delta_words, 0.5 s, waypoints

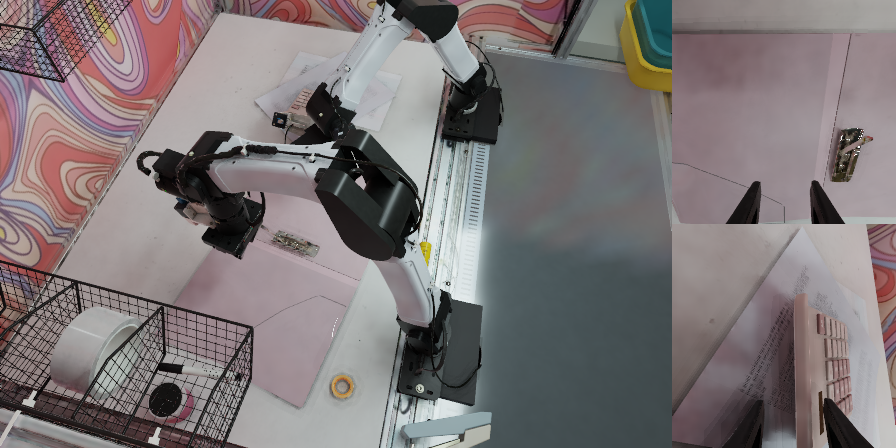R -57 779 734, -31 59 74, 25 -70 67, 43. L -173 714 376, 2 100 0, 41 -1 91, 35. Camera 810, 0 86 51, 100 0 0

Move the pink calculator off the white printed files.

R left 1 up 3 away 7 tipaway 0 close 1 L right 0 tipaway 0 open 1
